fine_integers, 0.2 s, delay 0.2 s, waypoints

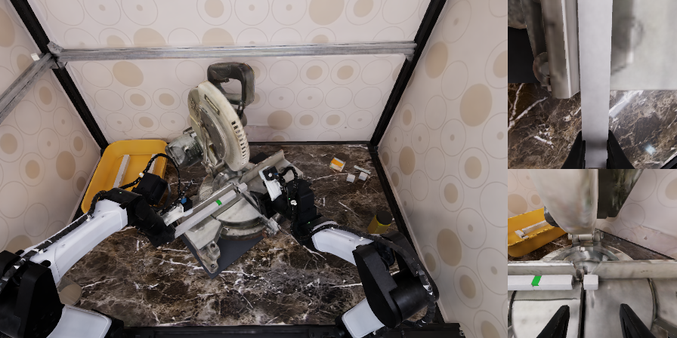R 385 -84 170, 73 61 -31, 63 -77 -2, 48. L 264 189 110, 14 -17 -98, -77 -64 0, 20. Camera -129 -65 882, 64 0 -77, -1 -100 -1
38496,-8375,16951,-21270,-7481,-15389,4787,26398,18932,11009,27445,-12816,3047,2002

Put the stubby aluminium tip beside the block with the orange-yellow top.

37879,-8269,14484,-21275,-7628,-15316,4756,25937,19464,10902,27411,-12709,3284,0
